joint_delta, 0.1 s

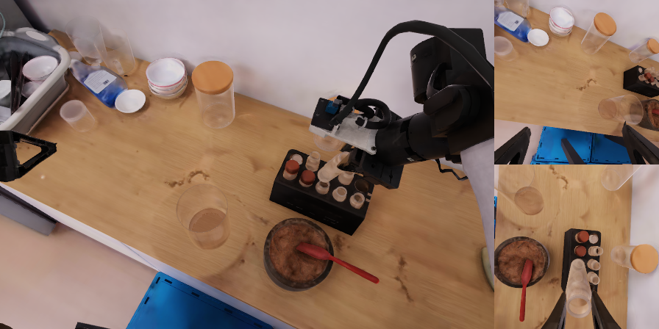R joints 10 106 120 -86 -20 -67, 371 -103 278, 24 40 -88, 97 -19 18, 24. L joints 50 89 102 -87 43 40, 279 385 310, 65 -27 -71, -5 -95 31, 92. Camera 102 9 703, 47 9 -88, 19 -98 0

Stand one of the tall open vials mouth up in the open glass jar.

R550475488503491460489
